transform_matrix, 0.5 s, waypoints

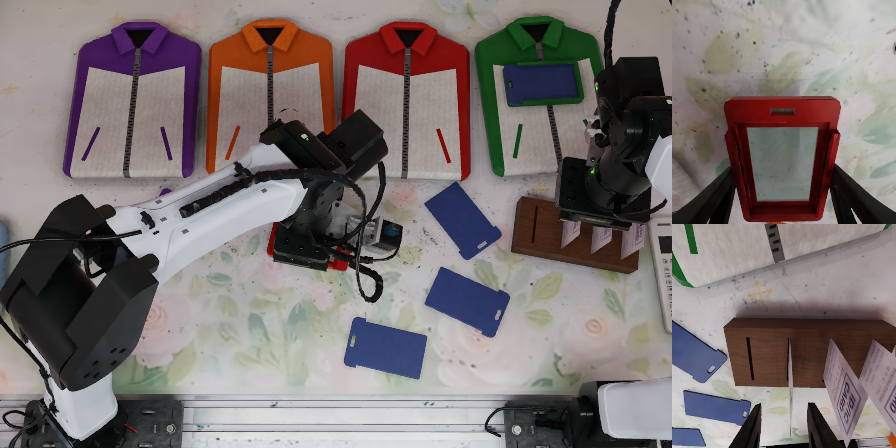R 261 -300 93, -1 0 -100, -19 -98 0, 33. L 244 42 51, -1 1 -100, -98 20 2, 66. Camera 1 -2 872, 30 1 -95, 0 -100 -1
right matrix: 0.981 -0.192 -0.010 0.261 -0.192 -0.981 0.002 -0.300 -0.010 0.000 -1.000 0.093; gripper: 0.033
left matrix: -0.196 -0.981 -0.014 0.244 -0.981 0.195 0.013 0.042 -0.010 0.016 -1.000 0.051; gripper: 0.066

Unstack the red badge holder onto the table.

right gripper: 0.032
left matrix: -0.481 -0.877 0.009 0.243 -0.877 0.481 0.001 -0.016 -0.005 -0.007 -1.000 0.039; gripper: 0.056
